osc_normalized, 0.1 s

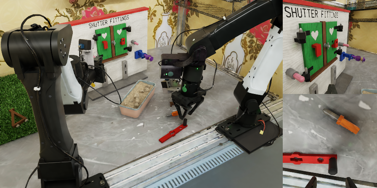R 99 -120 58, 1 2 -100, 21 -98 -2, 37. L 362 78 195, 70 -71 10, -71 -70 -1, 0. Camera -355 291 545, 73 -39 -56, -47 -88 0

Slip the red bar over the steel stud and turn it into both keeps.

[-0.003, 0.000, -0.020, 0.000, 0.000, 0.000, 0.18, 0.000, 0.000, 0.000, 0.000, 0.000, 0.000, 1.00]
